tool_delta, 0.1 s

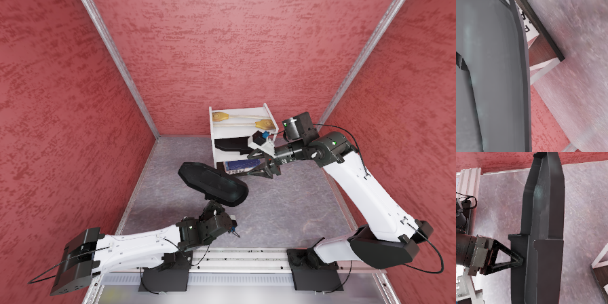R 82 417 292, -83 55 5, 9 4 100, 63. L -48 644 257, 14 46 88, -53 78 -33, 4. Camera 797, 1 77 64, 100 -1 0

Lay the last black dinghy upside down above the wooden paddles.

R500500500500500500501 L517445490519487529496
